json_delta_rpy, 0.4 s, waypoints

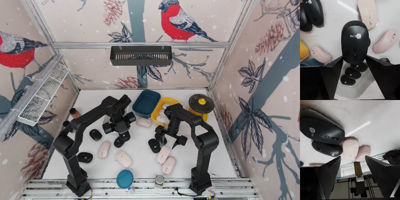R 205 -162 71, -47 23 -85, -51 -86 6, 63. L 290 114 121, -1 -5 -100, -46 89 -4, 53. Camera -135 -55 878, 65 0 -76, -1 -100 0

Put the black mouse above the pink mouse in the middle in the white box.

{"right": {"position": {"x": 0.0, "y": -0.2, "z": -0.2}, "rotation": {"roll": -0.2, "pitch": -0.2, "yaw": -0.2}, "grip": 0.74}, "left": {"position": {"x": 107.7, "y": 36.3, "z": -5.7}, "rotation": {"roll": 8.2, "pitch": -3.9, "yaw": -25.6}, "grip": 0.53}}
